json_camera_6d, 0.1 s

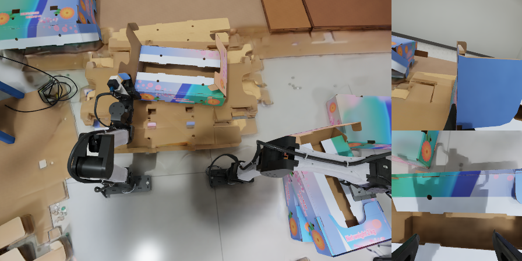R 550 164 774, 39 14 91, 22 94 -24, 89. L -278 -219 913, 2 -98 21, 97 -3 -23, 3. Camera 1017, 3 -36 -93
{"right": {"position": [0.550, 0.164, 0.774], "rotation": [0.895, -0.294, -0.334, 0.220, 0.945, -0.243], "gripper": 0.089}, "left": {"position": [-0.278, -0.219, 0.913], "rotation": [-0.231, -0.213, -0.949, 0.973, -0.031, -0.230], "gripper": 0.003}}

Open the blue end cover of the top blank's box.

{"right": {"position": [0.564, 0.201, 0.756], "rotation": [0.881, -0.370, -0.296, 0.219, 0.872, -0.438], "gripper": 0.089}, "left": {"position": [-0.280, -0.222, 0.913], "rotation": [-0.231, -0.229, -0.946, 0.973, -0.044, -0.227], "gripper": 0.000}}
